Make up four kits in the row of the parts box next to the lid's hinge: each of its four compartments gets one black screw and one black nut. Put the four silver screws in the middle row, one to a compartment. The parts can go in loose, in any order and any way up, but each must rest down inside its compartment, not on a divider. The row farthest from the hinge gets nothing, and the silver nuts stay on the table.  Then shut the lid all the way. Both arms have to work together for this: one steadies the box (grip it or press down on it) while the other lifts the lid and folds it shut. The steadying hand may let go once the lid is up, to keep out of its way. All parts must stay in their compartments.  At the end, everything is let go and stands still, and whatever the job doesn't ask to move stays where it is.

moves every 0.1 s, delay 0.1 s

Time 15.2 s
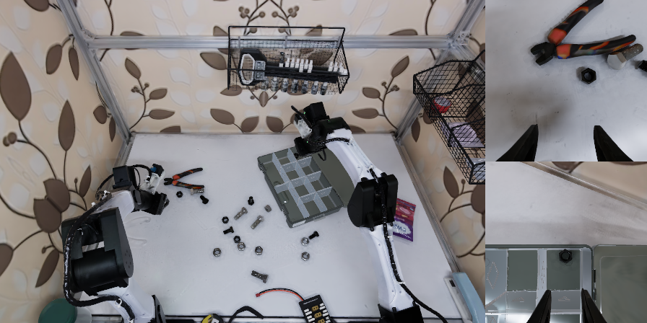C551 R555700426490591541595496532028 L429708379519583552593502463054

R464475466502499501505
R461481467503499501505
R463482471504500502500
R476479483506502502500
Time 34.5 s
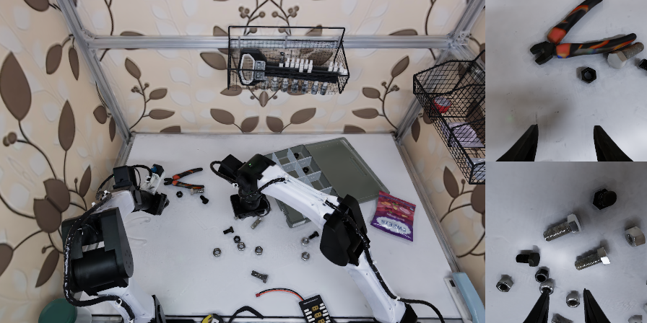C551 R503703358497600500596503526032 L429709379519583552593503462054

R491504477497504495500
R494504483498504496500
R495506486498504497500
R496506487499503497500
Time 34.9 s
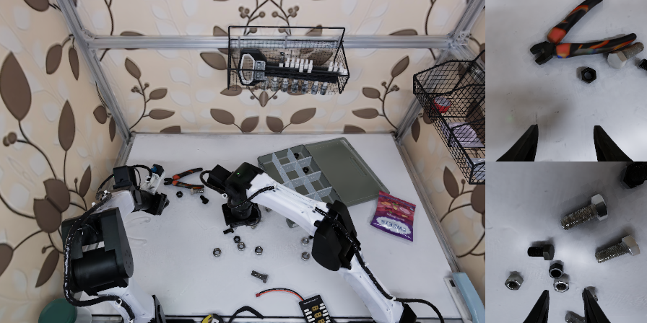C551 R498706352499600497597501524032 L429709379519583552593503462054

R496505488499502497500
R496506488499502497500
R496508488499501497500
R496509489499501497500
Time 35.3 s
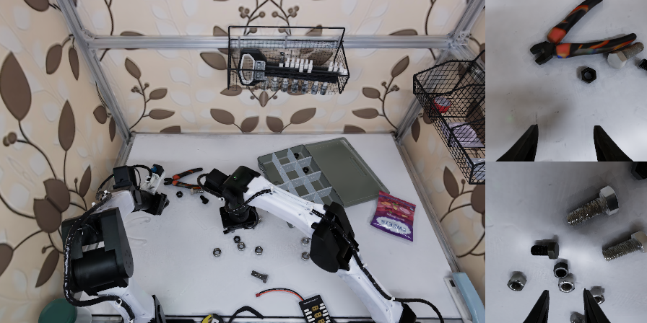C551 R497707351500600497597501523032 L429709379519583552593503462054

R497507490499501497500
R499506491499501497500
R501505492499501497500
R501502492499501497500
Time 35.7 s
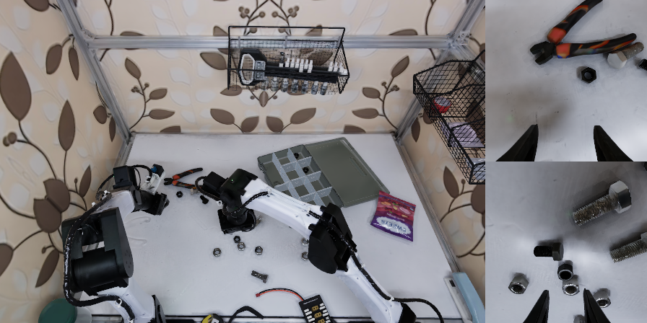C551 R495709350500600497597501523032 L429709379519583552593503462054

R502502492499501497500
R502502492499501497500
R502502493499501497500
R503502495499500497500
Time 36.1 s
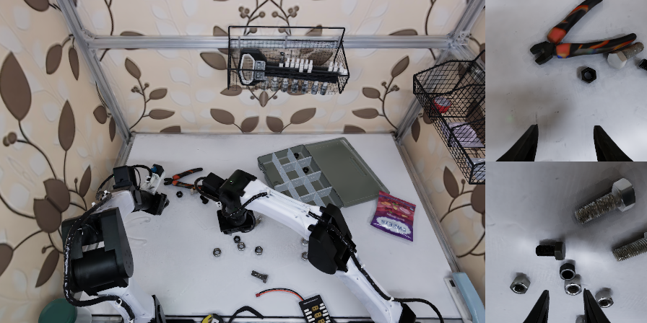C551 R495709349500600497597501522032 L429709379519583552593503462054

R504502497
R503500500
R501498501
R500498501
